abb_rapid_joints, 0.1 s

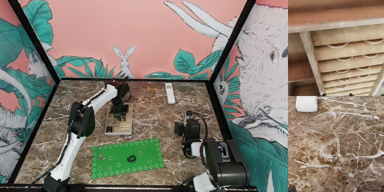R joints 3 86 19 34 8 0, 356 -312 57, 83 -10 -55, -7 -99 8, 91. L joints -31 146 132 -86 15 -26, 382 60 43, -27 -15 -95, 2 -99 15, 24. Camera -111 -60 884, 63 -1 -78, 1 -100 2
T_ROB_R: MoveAbsJ [3.1,86.2,19.2,34.1,8.2,-0.4], vmax, fine, tool0;
T_ROB_R: g_MoveTo 90.6;
T_ROB_L: MoveAbsJ [-31.0,146.2,132.2,-85.6,14.7,-26.0], vmax, fine, tool0;
T_ROB_L: g_MoveTo 24.1;

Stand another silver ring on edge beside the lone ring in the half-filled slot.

T_ROB_L: MoveAbsJ [-42.2,132.0,116.7,-74.0,-3.2,-40.8], vmax, fine, tool0;
T_ROB_L: g_MoveTo 23.7;
